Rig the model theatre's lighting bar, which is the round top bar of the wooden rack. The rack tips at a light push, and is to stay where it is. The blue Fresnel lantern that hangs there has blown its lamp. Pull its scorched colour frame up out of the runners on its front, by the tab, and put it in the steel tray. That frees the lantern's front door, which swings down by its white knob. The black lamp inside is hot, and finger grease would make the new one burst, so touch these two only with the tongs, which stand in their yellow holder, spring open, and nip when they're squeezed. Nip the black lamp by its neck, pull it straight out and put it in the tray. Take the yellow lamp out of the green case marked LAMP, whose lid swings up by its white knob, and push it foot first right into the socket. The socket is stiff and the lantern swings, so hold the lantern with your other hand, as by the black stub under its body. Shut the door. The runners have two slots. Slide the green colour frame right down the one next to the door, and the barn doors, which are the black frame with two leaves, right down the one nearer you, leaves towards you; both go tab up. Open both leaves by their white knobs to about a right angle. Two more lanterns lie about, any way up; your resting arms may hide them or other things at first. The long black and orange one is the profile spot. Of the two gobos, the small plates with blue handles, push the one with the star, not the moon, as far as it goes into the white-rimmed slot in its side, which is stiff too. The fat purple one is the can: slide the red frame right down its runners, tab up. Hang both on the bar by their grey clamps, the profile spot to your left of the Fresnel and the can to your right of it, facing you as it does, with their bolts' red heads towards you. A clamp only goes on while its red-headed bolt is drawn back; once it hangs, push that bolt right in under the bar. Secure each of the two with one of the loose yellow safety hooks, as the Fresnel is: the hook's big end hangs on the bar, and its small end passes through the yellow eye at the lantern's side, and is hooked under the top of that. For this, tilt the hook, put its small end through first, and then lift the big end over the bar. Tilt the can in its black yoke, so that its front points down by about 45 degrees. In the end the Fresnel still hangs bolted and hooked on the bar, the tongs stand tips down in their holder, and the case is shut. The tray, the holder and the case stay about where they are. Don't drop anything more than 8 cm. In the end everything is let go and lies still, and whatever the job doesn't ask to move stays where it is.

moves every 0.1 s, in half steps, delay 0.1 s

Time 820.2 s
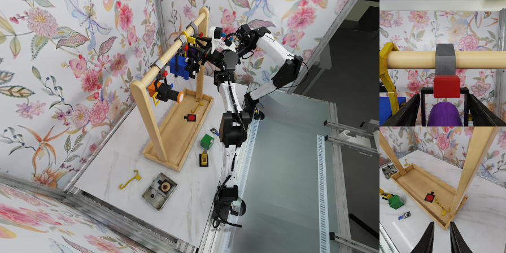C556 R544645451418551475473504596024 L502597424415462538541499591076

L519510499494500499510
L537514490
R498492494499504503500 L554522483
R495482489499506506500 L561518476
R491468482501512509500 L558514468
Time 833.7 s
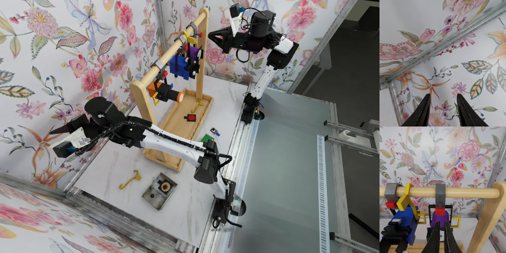C556 R522587418408501540540500592007 L397614311402512481480416550041

L479572497497496481500
L480578499497496481500
L483562497497496485500
L483570497496496483495
L486574497497496481495
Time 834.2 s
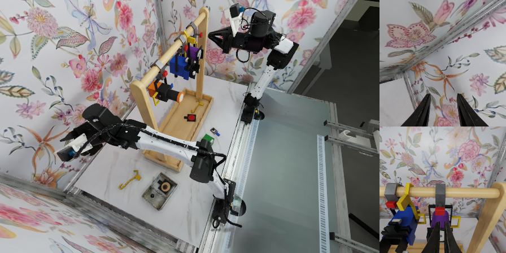C556 R522587418408501540540500592007 L395628313405526484469421553039

L484586498494496477500
L486570497495496482500
L491572497495496482500
L493572497497496481500
L496580498496496479500
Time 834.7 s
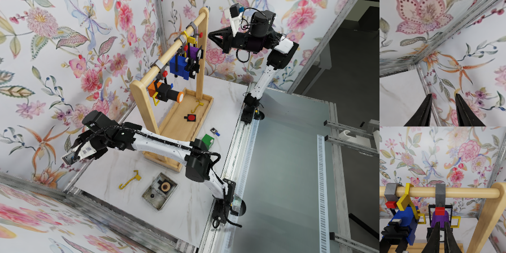C556 R522587418408501540540500592007 L395643315410541485458429556037

L493568497496494483500
L498574497495496482500
L501578497494496480500
L504586499493496476500
L501570497494496480500
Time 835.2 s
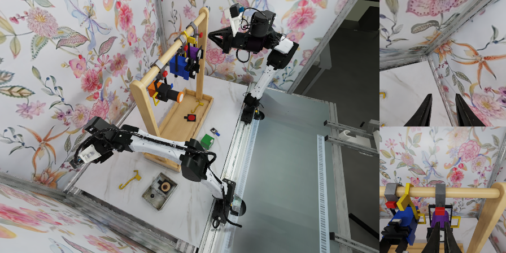C556 R522587418408501540540500592007 L396658316418556485447438558037

L506574498493496478495
L511570498494496480495
L513574498494496477500
L508558497494496484500
L512568497491496479500
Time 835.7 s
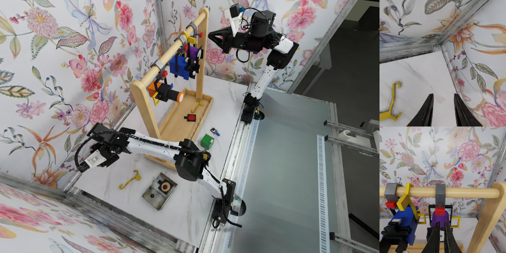C556 R522587418408501540540500592007 L399671316428568485438448560032

L518572498492496477500
L524582496491496472500
L530586494490496471500
L533582495490496471500
L534576497489496473500
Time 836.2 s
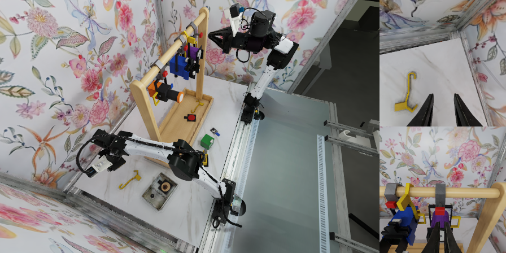C556 R522587418408501540540500592007 L406688315445582483429465561032

L541578497487498470495
L545580496488498467495
L547576495487498470500
L546570493487498470500
L543560493488498474500
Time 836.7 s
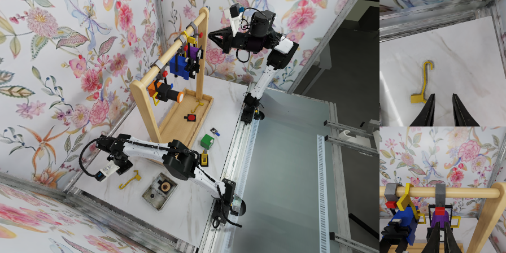C556 R522587418408501540540500592007 L414700315462591480424482562028

L539552493487498477500
L526536495488498486500
L520534494488498489500
L514532493489498491500
L516534492489498491500
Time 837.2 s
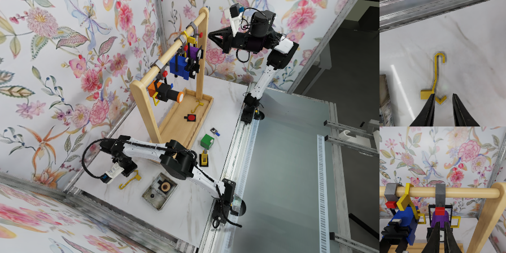C556 R522587418408501540540500592007 L420707314474594478422492562028

L513534491489500491500
L509526492489500495500
L504526492489500498500
L501526490490500499500
L496528491490500499500
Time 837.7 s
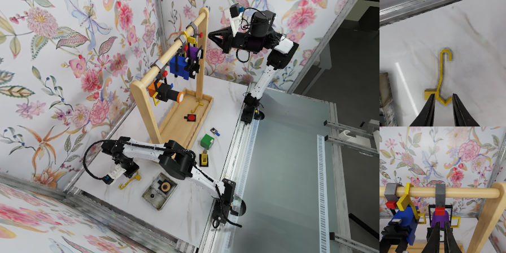C556 R522587418408501540540500592007 L423711314479595477422498562028

L492530491491500501500
L492526491492500503500
L491518489491500504500
L492512491491500504500
L490508492492500506500
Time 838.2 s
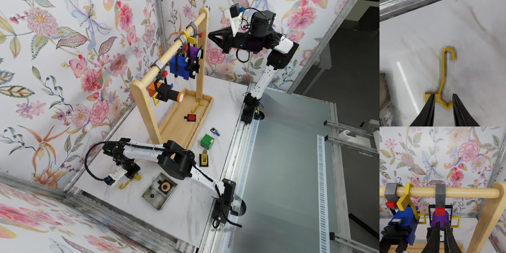C556 R522587418408501540540500592007 L423713314480595477422499562028

L489508491491500504500
L489508491491500504500
L489508491491500504500
L491508489491500504500
L489506491491500504500
L490506492491500504500
L490506492491500504500
L489506491491500504500
L489506491492500506500
L489506491492500506500
L489506491492500506500
L492506491491500504500
L492506491491500504500
L493506490491500504500
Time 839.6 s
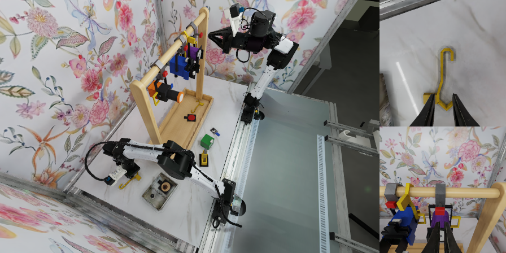C556 R522587418408501540540500592007 L423714314480595477422498562028

L493506490491500504500
L492506488491500504500
L493504490491500504500
L495504489491500504500
L495504489489498502500
L495504489489500502500
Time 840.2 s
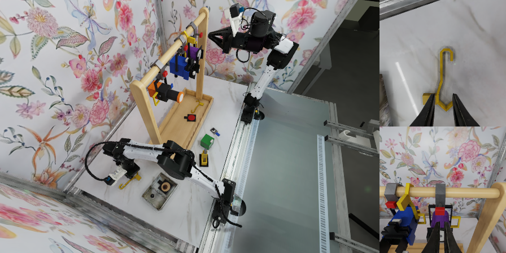C556 R522587418408501540540500592007 L422714314480595478422498562028

L492502488491500504500
L492502488491500504500
R494500502 L493502490491500504500
R485502503 L493502490491500504500
R479504504 L492502488491498504500
R474504501 L493502490491500504500
R472502497 L492502488491500504500
R473500496 L492502488491498504500
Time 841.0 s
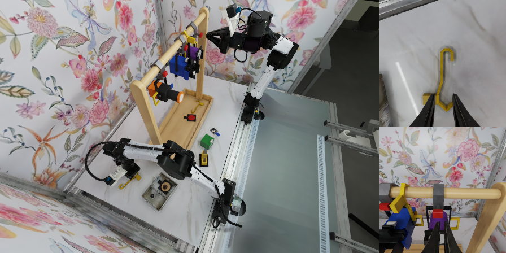C556 R520588420409502541541499591007 L422714314480595478422498562028

R476498499 L493502490491500504500
R479494502498496504500 L493502490491500504500
R481492503498496504500 L493502490491500504500
R479492502498496504500 L493502490491500504500
R479492502498496504500 L492502488491498504500
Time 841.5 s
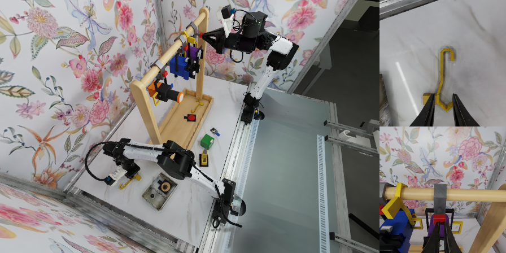C556 R516589421409503541541498591007 L422714314480595477422498562028

R479490502496496505500 L493502490492500503500
R481488503496498505500 L497504492494500502500
R479486502497498507500 L497504495
R482484502497498507500 L497504495
R483482504497498507500 L499504496
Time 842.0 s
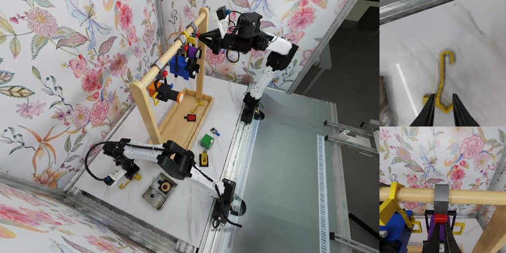C556 R513590422409504541540497591007 L422714313478595476421498562028

R488480503497498507500 L499504496
R491480501497498507500 L499504496
R497480499497498507500 L499504496
R497480499497498507500 L499504496
R508480494497498507500 L498504497
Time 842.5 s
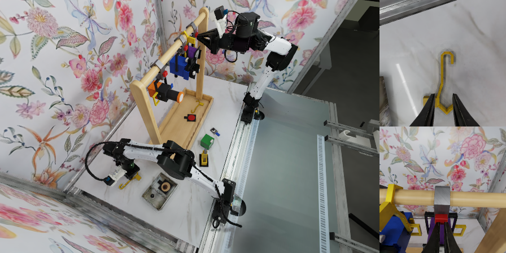C556 R511590422409504540540497592007 L422714313478594475421498562028

R519480489497498507500
R519482492497498507500
R526482495497500507500
R530482502497502507500
R531484499496504505500
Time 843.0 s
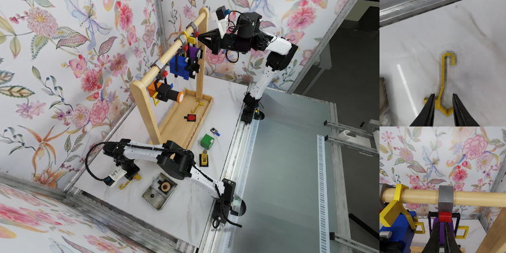C556 R513589420408503538538498592007 L422714312478594474421499562028

R526488502498504504500
R523492502
R524494503 L498496501
R527494501 L498496501
R526496502 L498496501
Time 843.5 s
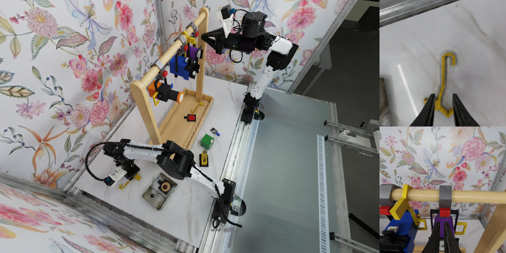C556 R516588418408502538538500593007 L422715312479594474422500562028

R518498505 L498496501
R512500507 L498496501
R509500506 L498496501
R508500504 L498496501
R508500504 L498496501
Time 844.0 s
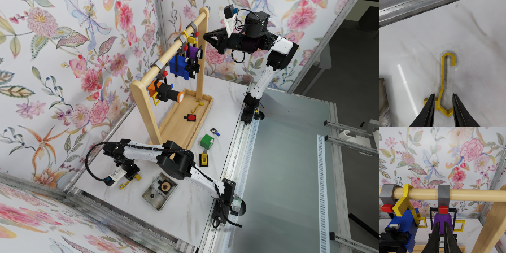C556 R518588418408501539539500592007 L422715312479594474422500562028

R508500504 L498496501
R508498504 L498496501
R508498504
R507498503
R507498503
R507498503
R505498504
R505498504
R505498504
R505498504
R505498504
R504498502
R504498502
hold
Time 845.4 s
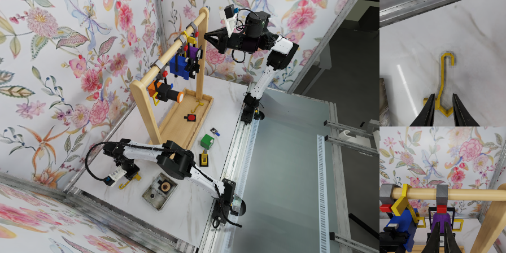C556 R518588419408501540540500592007 L422714313478594474422499562028

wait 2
R509508503506498494500
R517516511514498488500
R529530519524496479500
R536542524533492471500
R533556521536490464500
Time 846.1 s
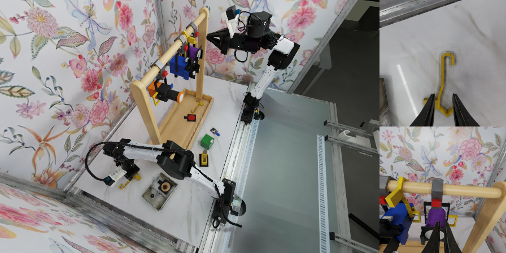C556 R523591422408505539539490592007 L422714313478594474422499562028

R527568516538488460500
R521580510540488456500
R517590508541488453500
R508596502535488452500
R503602501533488452500
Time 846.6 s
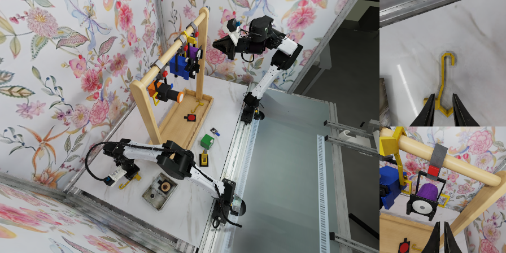C556 R529603425409519536527462588007 L422714313478594474422499562028

R498576497522490464500
R494580494520492465506
R493582493518492466506
R491574494515494468500
R492580496516494466500
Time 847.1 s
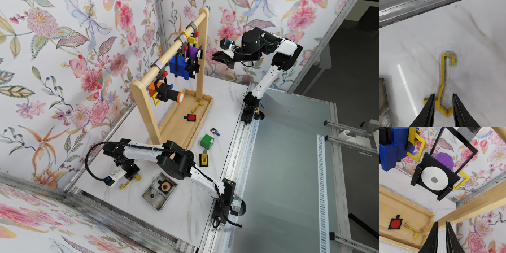C556 R529617425413533536514446583012 L422714313478594474422499562028

R492584496516494463500
R492578496514496467500
R495584496516496463500
R498590497516496463500
R500578500514496467500
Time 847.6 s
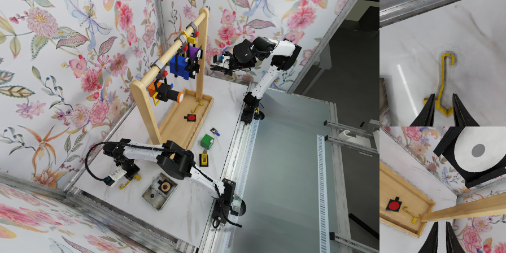C556 R529632425421547539499436577012 L422714313478594474422499562028

R500584500513498465500
R500586500513498462500
R500572500511498469500
R497570499508500468500
R496568498504500471500
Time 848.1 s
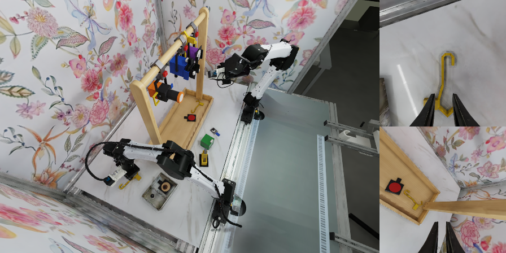C556 R529646425431558542485431571012 L422714313478594474422499562028

R484582491499504467505
R476594482496506465505
R480572484494506473500
R482572483489508473500
R483574485487512473500
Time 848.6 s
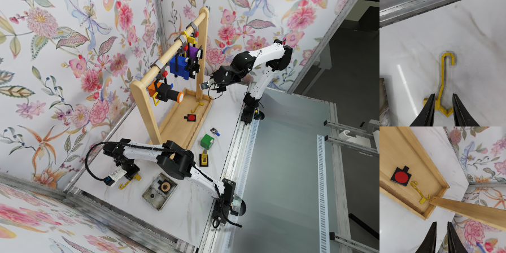C556 R525659422443570544474434571016 L422714313478594474422499562028

R480584484487514470500
R481590482486516468506
R482586481484518470506
R486572483485518474500
R483574482481520474500
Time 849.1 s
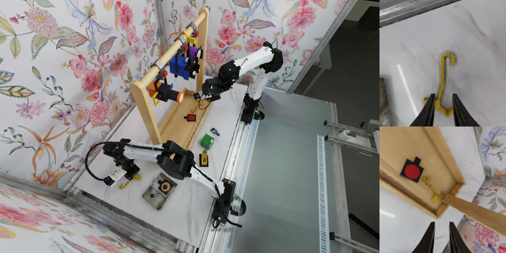C556 R521676419463581545468444576022 L422714313478594474422499562028

R482578483479522476500
R484560487481518482500
R481558486480518484500
R474552483477520487500
R452554479472524490505
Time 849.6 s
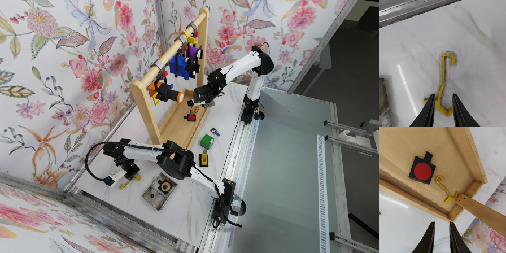C556 R519687418476588541469454583022 L422714313478594474422499562028

R438558476469528489505
R431558476464530490506
R428558476461532492500
R447546482467526493500
R453548483468524492500
